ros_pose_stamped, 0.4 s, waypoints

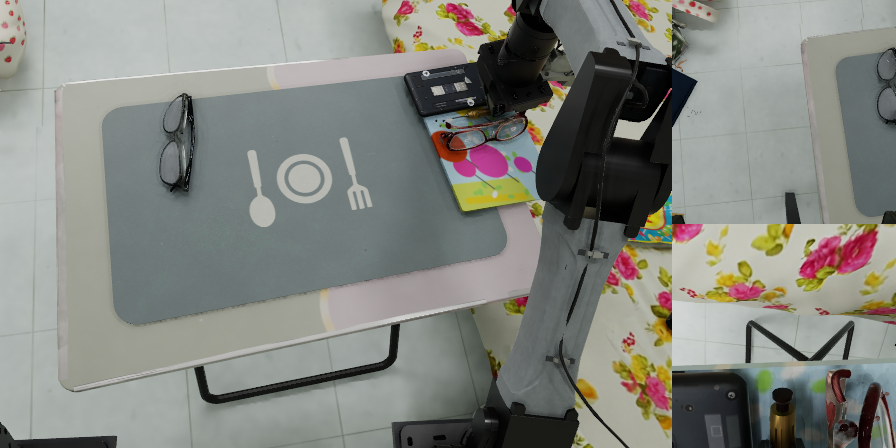R 462 -342 18, 0 -8 -100, -97 -24 2, 10. L 277 307 305, 48 -1 -88, 3 -100 3, 92. Camera -9 0 714, 38 -13 -92, -5 -99 12
right_pose: {position: {x: 0.4617, y: -0.3424, z: 0.0176}, orientation: {x: 0.786, y: -0.617, z: 0.024, w: 0.034}}
right_gripper: {position: 0.0098}
left_pose: {position: {x: 0.2767, y: 0.3069, z: 0.3048}, orientation: {x: 0.968, y: 0.016, z: 0.249, w: 0.009}}
left_gripper: {position: 0.0922}

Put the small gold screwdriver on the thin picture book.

right_pose: {position: {x: 0.4686, y: -0.3400, z: 0.0474}, orientation: {x: 0.788, y: -0.614, z: 0.045, w: 0.019}}
right_gripper: {position: 0.0248}
left_pose: {position: {x: 0.2768, y: 0.3069, z: 0.3050}, orientation: {x: 0.968, y: 0.015, z: 0.249, w: 0.009}}
